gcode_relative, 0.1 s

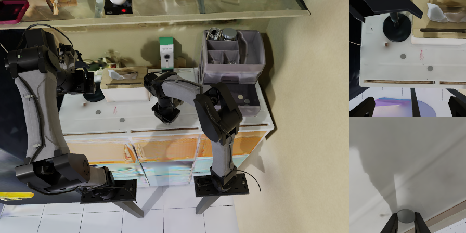R 268 -15 14, -2 0 -100, -65 -76 1, 22. L 273 269 250, 45 -1 -90, 3 -100 3, 92. Camera -178 -23 779, 52 -3 -85, -6 -100 0

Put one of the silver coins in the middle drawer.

T1 G91 G1 X0.0 Y0.0 Z0.0 A0.0 B0.0 C0.0 S17.8
